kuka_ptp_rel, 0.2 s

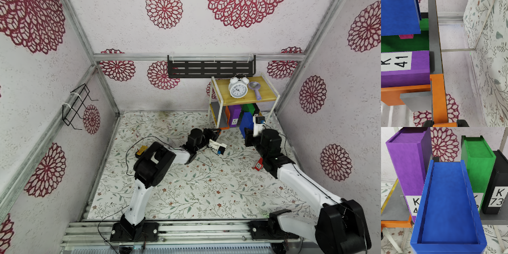R joints 12 69 41 10 5 3, 392 -232 238, 95 12 -30, 12 -99 -1, 30. L joints -38 125 71 47 14 91, 445 -97 156, 60 -79 -11, -6 9 -99, 18. Camera -122 64 880, 64 -1 -77, -2 -100 0

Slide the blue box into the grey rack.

R: PTP_REL {A1 -0.20, A2 -0.10, A3 0.02, A4 -0.25, A5 -0.19, A6 -0.09}
R: GRIP(18.7)
L: GRIP(3.0)
